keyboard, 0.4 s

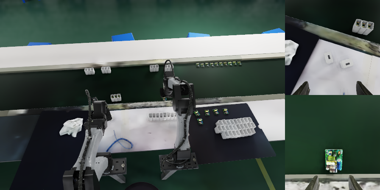R 165 953 634, -3 98 21, 100 3 4, 42. L -253 806 409, -27 75 60, 92 1 40, 66. Camera 984, -1 83 56, 100 1 0

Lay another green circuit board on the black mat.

-
